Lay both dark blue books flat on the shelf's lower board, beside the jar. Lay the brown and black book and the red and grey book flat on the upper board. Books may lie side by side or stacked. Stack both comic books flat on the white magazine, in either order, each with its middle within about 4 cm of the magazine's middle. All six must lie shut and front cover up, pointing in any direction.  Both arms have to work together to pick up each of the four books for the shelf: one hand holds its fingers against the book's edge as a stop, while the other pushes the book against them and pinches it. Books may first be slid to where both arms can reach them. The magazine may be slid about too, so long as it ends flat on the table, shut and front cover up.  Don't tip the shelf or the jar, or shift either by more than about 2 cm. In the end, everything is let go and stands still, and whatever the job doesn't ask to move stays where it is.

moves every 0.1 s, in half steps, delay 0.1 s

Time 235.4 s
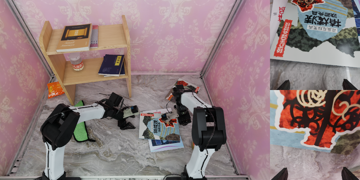C551 R569712363526597503487500599071 L497711358575566495502491400074

L507492505
L506492503
L503496500
L503500497
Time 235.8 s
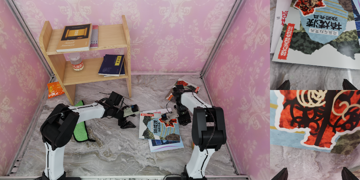C551 R569712363526597503487500599071 L498710359575566496502492400074

hold
hold
hold
R506512500 L489500497490488504500
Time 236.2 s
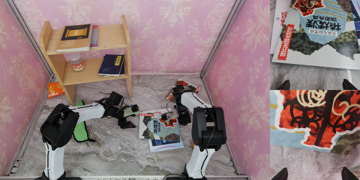C551 R569712363526597503487500599071 L498710359576565496501492400074

R511526501500502500500 L476498495478478506500
R508532500 L466490498470464508500
R504540496 L459484502466456510500
R500538492 L456484505463452509495
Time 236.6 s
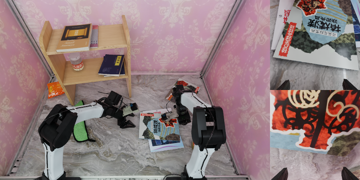C551 R569713364526596505487499599071 L496708359576565497509484402074

R498534491 L456488505463450509495
R496532493 L455492503463448509495
R496534490497502503500 L456494502461448511500
R491532487496502504500 L455492503463448509500
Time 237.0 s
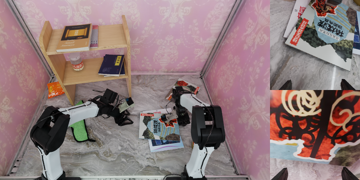C551 R569717364526596504487499599071 L491702360574567503532468411068

R487528485494502505500 L455492503464448508500
R468524486494498508500 L452494503464448508500
R448526485492494510500 L453496502464448508500
R423528483492486512500 L453498502464448508495
